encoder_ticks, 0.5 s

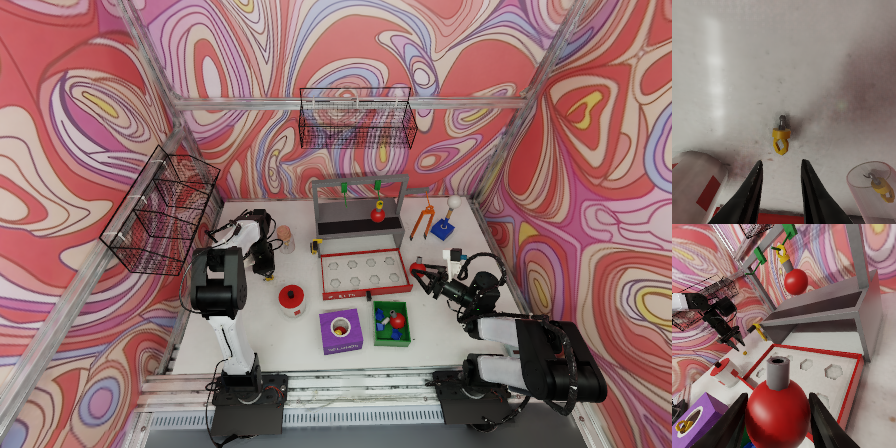R joints -3 74 8 58 -52 25, 287 -190 153, 66 75 -9, 61 -60 -51, 50. L joints -1 111 81 -60 0 -101, 352 300 56, -2 -1 -100, 98 19 -2, 34. Camera -140 69 891, 64 -1 -77, -2 -100 -1
2009,2889,2142,2709,1462,2328,50,2035,3312,2966,1365,2047,896,34

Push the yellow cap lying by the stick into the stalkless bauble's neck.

2009,2889,2142,2709,1462,2328,48,2038,3325,2903,1447,2041,951,35
